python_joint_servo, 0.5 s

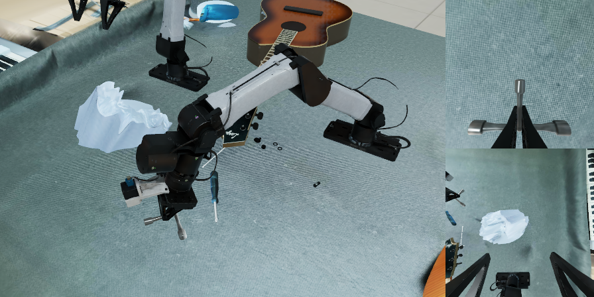R joints -12 77 97 -84 -6 -11, 273 -351 298, 44 1 -90, 0 -100 -1, 95. L joints -29 147 129 -53 4 9, 495 18 17, 26 -22 -94, -63 -77 1, 9. Camera 927 421 716, -65 -39 -66, -52 85 1
right.servo_j([-0.213, 1.342, 1.697, -1.474, -0.099, -0.187])
right.gripper.move(0.095)
left.servo_j([-0.511, 2.560, 2.253, -0.921, 0.070, 0.153])
left.gripper.move(0.009)

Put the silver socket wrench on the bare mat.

left.servo_j([-0.508, 2.566, 2.241, -0.856, 0.075, 0.140])
left.gripper.move(0.000)
